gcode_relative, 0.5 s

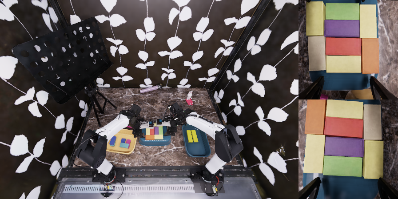R 275 -56 88, -1 49 -87, 100 4 2, 92. L 257 98 88, 0 -45 -89, -100 2 -1, 81. Camera -101 71 899, 62 -2 -78, -1 -100 2

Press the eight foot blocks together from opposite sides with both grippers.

T1 G91 G1 X4.9 Y-5.7 Z0.7 A-0.6 B0.6 C0.0 S93.3
T2 G91 G1 X0.0 Y0.0 Z0.0 A0.0 B0.0 C0.0 S80.9
